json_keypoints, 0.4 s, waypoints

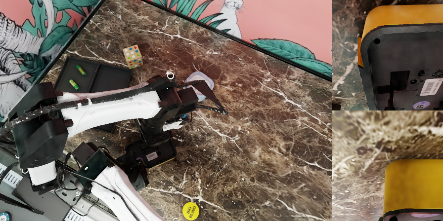R 155 70 50, 34 -27 -90, 62 79 0, 5. L 237 107 72, -28 9 -96, -60 -79 10, 0. Camera 134 -11 753, 29 15 -94, 47 -88 0
{"right": {"points": [113.5, 102.2, 158.3, 147.1, 60.4, 50.2, 162.5, 80.0, 50.3]}, "left": {"points": [269.8, 96.2, 186.5, 230.5, 98.5, 72.7, 242.7, 114.7, 70.6]}}

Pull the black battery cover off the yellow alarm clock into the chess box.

{"right": {"points": [113.6, 102.3, 158.3, 148.8, 62.6, 50.2, 161.1, 78.3, 50.3]}, "left": {"points": [266.1, 99.1, 206.1, 227.9, 100.8, 91.9, 240.0, 116.6, 89.8]}}
